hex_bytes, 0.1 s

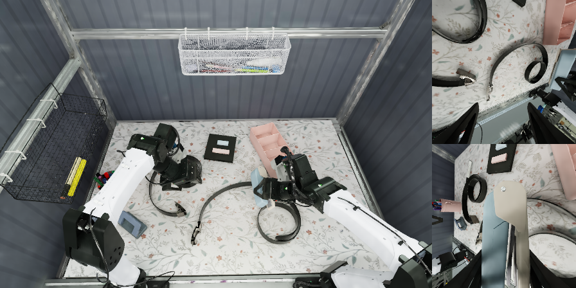R 154 745 386, -53 77 36, 84 53 9, 60. L -98 709 398, 46 89 3, 89 -46 4, 78. Camera 898, -1 78 62, 100 1 0

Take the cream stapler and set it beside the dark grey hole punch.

7957628778657F28357AB83B8528547907F37C32E5
